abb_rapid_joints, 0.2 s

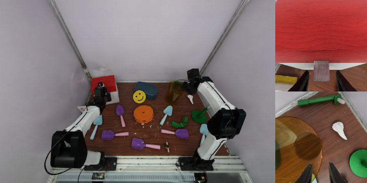R joints 1 108 103 -56 13 30, 469 -329 191, 45 -21 -87, -51 -86 -6, 27. L joints -1 85 57 -8 -12 -8, 436 328 178, 79 18 -58, 22 -98 0, 52. Camera -49 63 800, 64 1 -77, 0 -100 -1
T_ROB_R: MoveAbsJ [1.4,108.3,102.8,-55.5,12.9,29.6], vmax, fine, tool0;
T_ROB_R: g_MoveTo 26.8;
T_ROB_L: MoveAbsJ [-1.2,84.5,57.2,-8.3,-12.4,-7.7], vmax, fine, tool0;
T_ROB_L: g_MoveTo 51.6;

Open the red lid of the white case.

T_ROB_R: g_MoveTo 26.5;
T_ROB_L: MoveAbsJ [-0.5,85.6,58.6,-7.8,-11.1,-7.4], vmax, fine, tool0;
T_ROB_L: g_MoveTo 51.5;
